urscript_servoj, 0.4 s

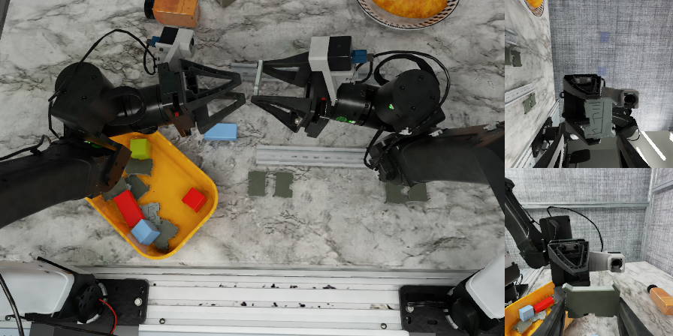R joints 30 104 36 86 -50 15, 285 11 214, 15 97 18, 99 -14 -3, 46. L joints -20 87 28 63 58 -95, 278 51 211, 20 -98 4, 1 4 100, 50. Camera 7 -6 712, 30 6 -95, 2 -100 -5
servoj([0.5196, 1.8140, 0.6227, 1.4969, -0.8743, 0.2695]) # right
rq_move(126) # right
servoj([-0.3417, 1.5230, 0.4948, 1.1037, 1.0182, -1.6518]) # left
rq_move(117) # left

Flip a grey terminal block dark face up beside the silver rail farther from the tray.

servoj([0.4502, 1.6218, 0.6626, 0.7576, -0.9047, -0.1034]) # right
rq_move(155) # right
servoj([-0.2420, 1.2317, 0.5208, 0.3476, 1.1281, -1.1464]) # left
rq_move(115) # left
